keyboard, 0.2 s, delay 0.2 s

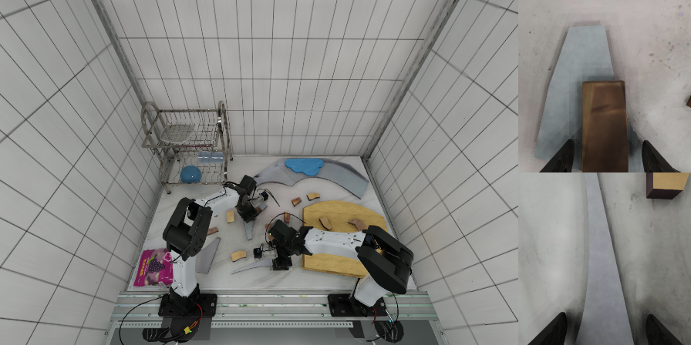R 51 877 268, -42 91 -5, -14 -1 99, 63. L -40 867 466, 24 96 14, 54 -1 -84, 60. Camera 892, 0 77 64, 100 0 0

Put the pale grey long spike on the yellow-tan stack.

R> x63 L> a2 x60
